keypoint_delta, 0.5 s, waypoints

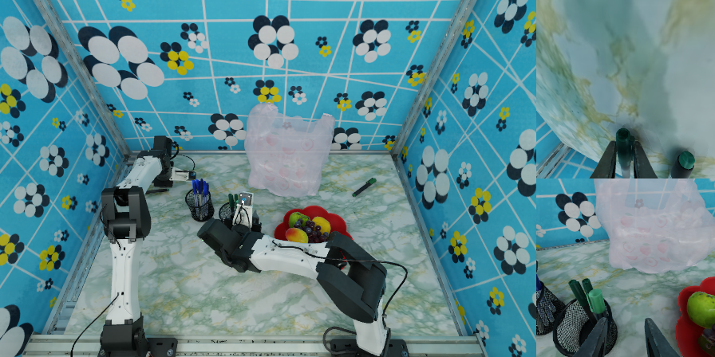R -64 717 454, 14 37 92, 98 6 -18, 33. L -412 868 702, -26 89 37, 4 39 -92, 14. Camera 885, -1 77 63, 100 1 0

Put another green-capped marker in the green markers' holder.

R677445575518587444500596420 L548351434524485550513490518
